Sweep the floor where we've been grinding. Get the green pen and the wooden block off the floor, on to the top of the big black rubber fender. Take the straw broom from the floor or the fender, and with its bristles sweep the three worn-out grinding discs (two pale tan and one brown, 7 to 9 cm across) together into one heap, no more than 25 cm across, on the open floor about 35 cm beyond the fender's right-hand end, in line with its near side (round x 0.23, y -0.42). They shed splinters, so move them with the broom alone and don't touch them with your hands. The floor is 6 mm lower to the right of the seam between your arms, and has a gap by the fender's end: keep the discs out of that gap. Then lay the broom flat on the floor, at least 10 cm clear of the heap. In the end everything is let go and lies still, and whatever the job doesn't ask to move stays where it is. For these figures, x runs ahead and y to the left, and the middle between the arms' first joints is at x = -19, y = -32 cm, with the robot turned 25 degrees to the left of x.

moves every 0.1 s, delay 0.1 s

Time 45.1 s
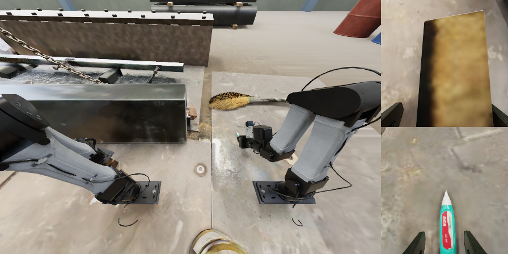C553 R580648337495571571600499508046 L378647295442580513525502597093

R499510506 L492501511502504501500
R499511506 L492501511502504501500
R499511505 L493501510502504501500
R499510505 L493501510501504500500
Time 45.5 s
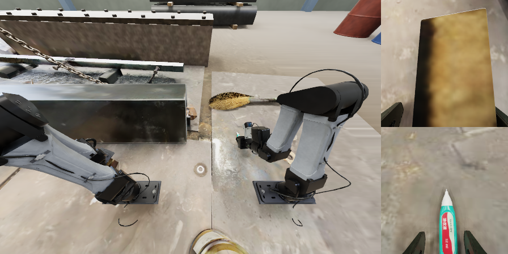C553 R580651337495570571600499508046 L377648295441580514525502597093

R499509504 L494499510501504500500
R500509504 L494498509502504500500
R500507504 L496498508501504500500
R500506504 L496499508501504500500
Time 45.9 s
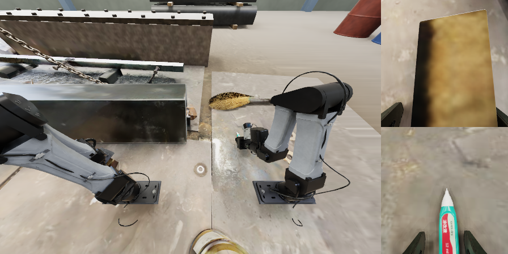C553 R580653338495571571600499508046 L376648295441580514526502597093

R500503504500499501460 L496498509501504500460
R499503504500499501460 L497499508501503500460
R500503503500499500478 L499500504500502500460
R500503503499499500480 L499500503500501500460
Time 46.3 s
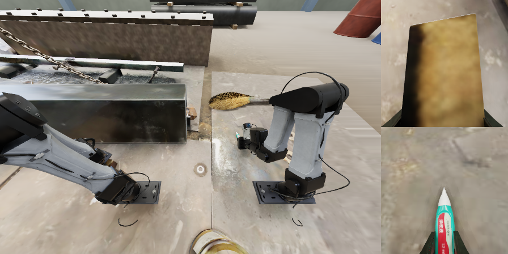C553 R580653338495570571600499508020 L376648297441579516528501596067

R500502503499499500480 L500500502500501500460
R500502501499499500480 L500500502500500500460
hold
R500502499
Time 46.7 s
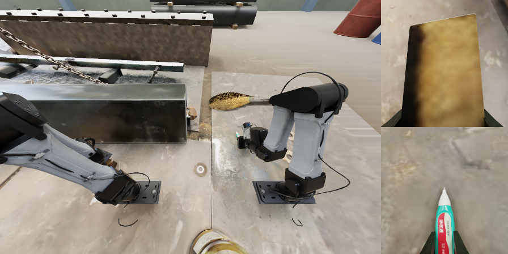C553 R580653339494570571600499509020 L375648297442579516528501596067

R500502499
R500502499
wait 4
R500497499 L500496500
R500493499 L500492500
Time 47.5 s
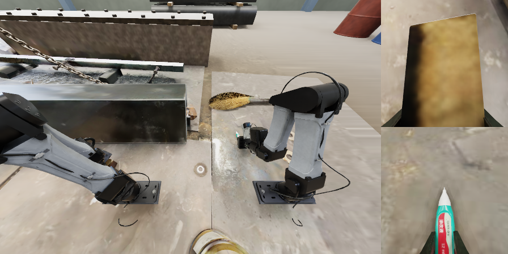C553 R580653339494570571600499509020 L375648297442580516528501596067

R497481500 L500481500
R495472499 L500471500
R487456503504500502490 L497454502503501504490
R480445506505500504490 L490439507505501507490
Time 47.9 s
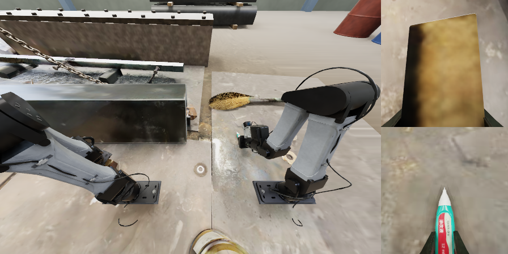C553 R579649337494575566599498510020 L380644295448585512528503596067

R470437508506501505490 L483425511507501510490
R464433513508503506490 L480418513507502512490
R458429518509505507490 L481416512507502512490
R458430517508507508490 L483415510506503512490
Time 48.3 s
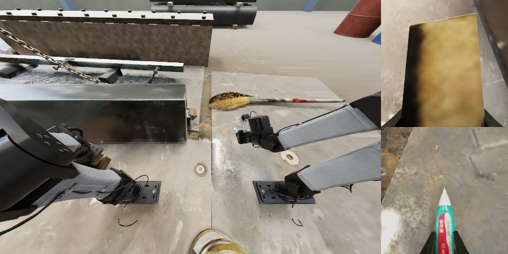C553 R568632336490577563599500515020 L379624296447583514529502596067

R457431515508507508490 L485414510506503511490
R457430515508508509490 L486412509506503511490
R456430513507508509490 L486411509506503512490
R456430513507508509490 L487411508506504512490
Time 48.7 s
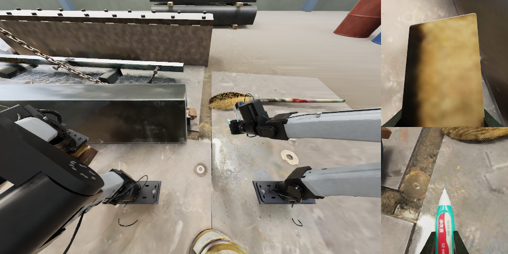C553 R553614338488577563599504515020 L377601298445582517531502595067

R455429512507507509490 L489411507505504511490
R456431511507507509490 L491411506505504511490
R456435510505507509490 L492416510505504511490
R456439509504506508490 L494424514504504510490
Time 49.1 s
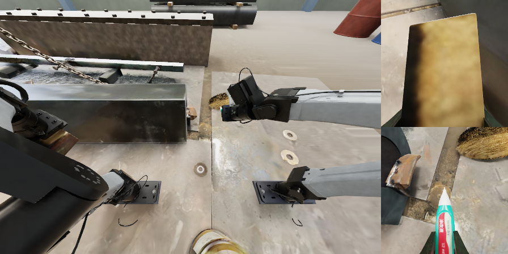C553 R538593340484575564599509514020 L375576299441578521535501594067

R460446509504506508490 L497443520502505507490
R464452508505506508490 L498457523500504506490
R468459506504506506490 L498465523499503506490
R478471505503505505490 L496473514500500506490
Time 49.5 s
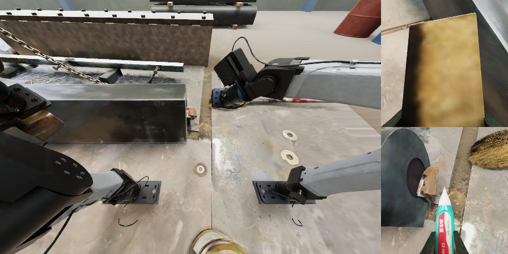C553 R526579342482574564598514512020 L376564308443578525543503590067

R475474506504505505490 L497476518500499506490
R471475506504505505490 L500478524499500505490
R462472507504504506490 L501479533499501505490
R460475507504504506490 L500481535499501504490
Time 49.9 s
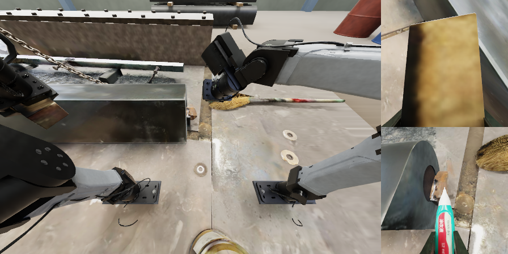C553 R516572344480574565598516511020 L378561318445579525548506587067

R460479509504505506490 L500482535498500504490
R459482509504505505490 L500482537498500505490
R471487506504504504490 L497483525500498506490
R469488506504504505490 L497484524500498506490
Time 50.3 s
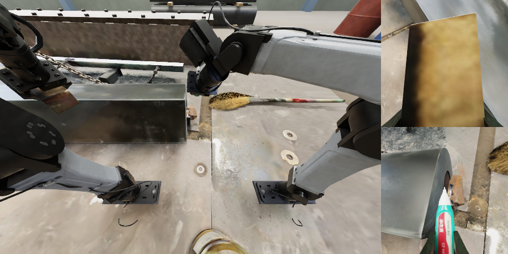C553 R503569346478573565597519511020 L381561332448582524554510584067

R467487507504504505490 L497483524500499505490
R463487508505504505490 L498482529500500505490
R471492505504504504490 L497485522501499505490
R477492504504504504490 L496485517501498505490
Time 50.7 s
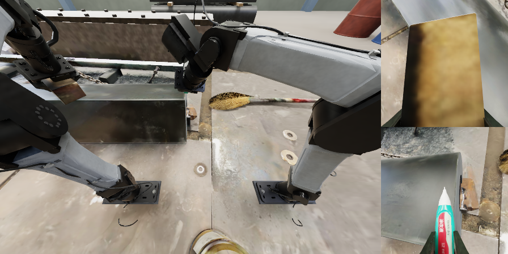C553 R493567348476571566597522511020 L382560341449583523557513581067

R481490504504505504490 L496484513501498505490
R482490503504504504490 L495484513501498505490
R483492502503504503490 L496485511502498505490
R486494501503503502490 L495486508502498505490
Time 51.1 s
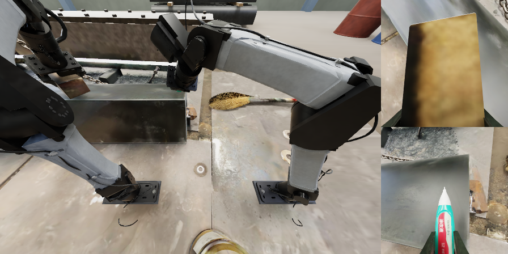C553 R488566350476571566597524510020 L383560347450584522558514580067

R488494502503503503490 L495486505502498505490
R489494501503503503490 L494486504502498505490
R489493501503503502490 L494486505502498505490
R488494500503503502490 L495486505502498505490
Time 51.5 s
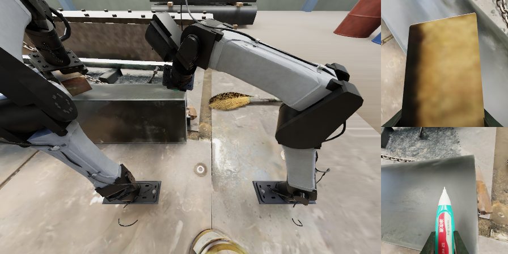C553 R485566351475570567596524510020 L383560349451584522559515579067

R488495500504503502490 L495487505502498505490
R492495499503503502490 L494487502502498505490
R495495499503503502490 L493487499502497505490
R497494499503503502490 L493487497502497505490
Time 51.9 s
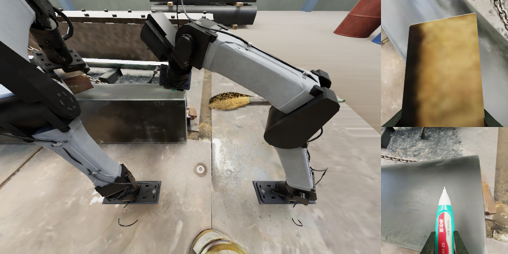C553 R483566351475570567596525510020 L384560351451585521560515578067

R497495499503503502490 L493487497503497506490
R497495499503503502490 L493487497503497506490
R497495499503503502490 L493487497502497505490
R497495499503503502490 L495489496502497504490
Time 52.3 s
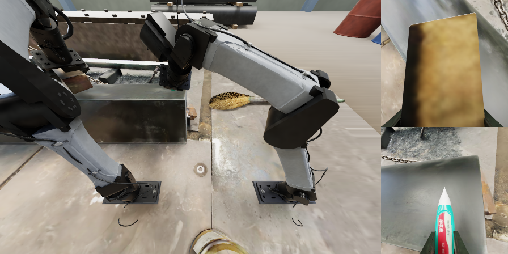C553 R482566351476569568596525509020 L383559351449584521559516579067

R498496500502502501490 L497490497502498503490
R499498500 L498494498
L499494499
L500495499
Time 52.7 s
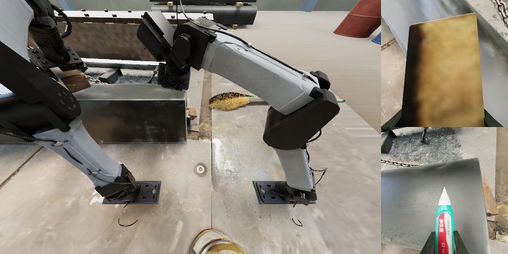C553 R482564351476568570596526508020 L382558351447582520557517580067

L500496499
L500497499
L501497499
L501497499
L501497499
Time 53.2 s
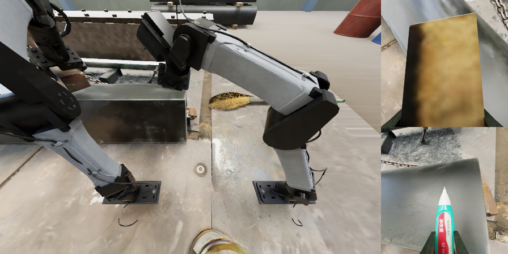C553 R482565351476568570596526508020 L382557351447582521557517580067

L501498499
L500498499
L500498499
L501498499
L501498499
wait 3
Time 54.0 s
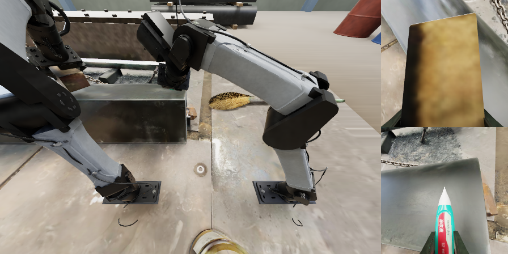C553 R482565351476568570596526508020 L382556351446582521557517580067

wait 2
R496504502499501502490 L498507503
R493509505498502503490 L496512505499500499490
R488518508496503504490 L492525510497500497490
R484525510494504505490 L490540513493500494490
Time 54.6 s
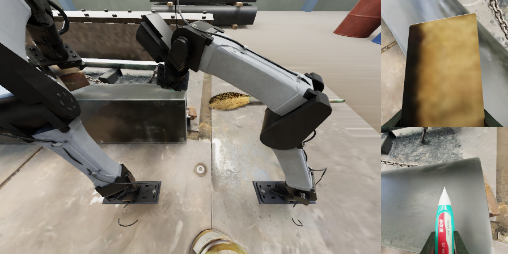C553 R480567352476568570596527506020 L381556352445580523557515581067

R488525509494504505490 L489549514492500493490
R493522507496503504490 L488557515490499492490
R497513505498502504490 L491554510491500493490
R503510503 L495548506492500494490
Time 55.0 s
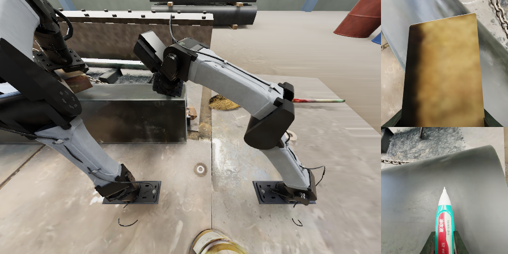C553 R475576354476570567595530503020 L378563356448582522557515581067

R506500501 L497540503493500495490
R507500500 L498534501494500496490
R507500500 L498529501495500496490
R507500500 L499525499495500496490
